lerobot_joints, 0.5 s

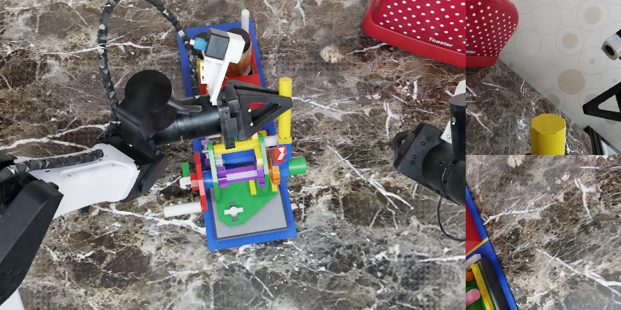R joints 14 57 52 -46 1 42, 268 -236 186, 60 15 -78, -32 -85 -41, 30. L joints -34 110 51 58 44 -39, 334 -64 190, 20 -98 1, -76 -15 64, 15. Camera 1 -2 853, 36 1 -93, 0 -100 -1
{"right_j1.pos": 14.5, "right_j2.pos": 56.5, "right_j3.pos": 51.7, "right_j4.pos": -46.2, "right_j5.pos": 0.8, "right_j6.pos": 41.8, "right_grip.pos": 32, "left_j1.pos": -33.8, "left_j2.pos": 109.6, "left_j3.pos": 51.5, "left_j4.pos": 58.4, "left_j5.pos": 44.2, "left_j6.pos": -38.6, "left_grip.pos": 16}

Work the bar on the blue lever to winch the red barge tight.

{"right_j1.pos": 14.5, "right_j2.pos": 56.5, "right_j3.pos": 51.7, "right_j4.pos": -46.2, "right_j5.pos": 0.8, "right_j6.pos": 41.8, "right_grip.pos": 33, "left_j1.pos": -35.2, "left_j2.pos": 107.1, "left_j3.pos": 49.6, "left_j4.pos": 58.5, "left_j5.pos": 42.8, "left_j6.pos": -28.8, "left_grip.pos": 0}
